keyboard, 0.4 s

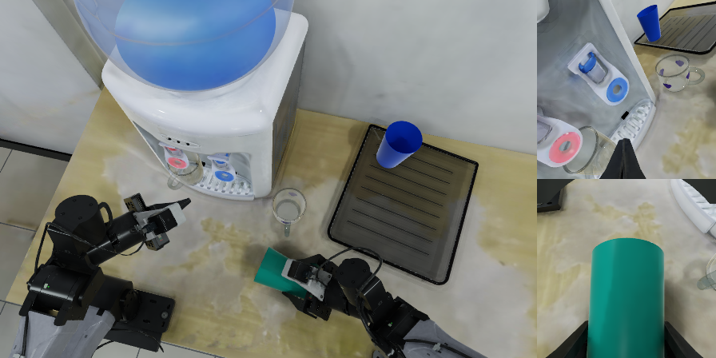R 53 765 62, -73 61 31, 40 1 92, 65. L -160 639 189, 74 36 56, 39 45 -80, 0. Camera 806, 0 94 35, 100 0 0

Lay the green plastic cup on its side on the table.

R> x23
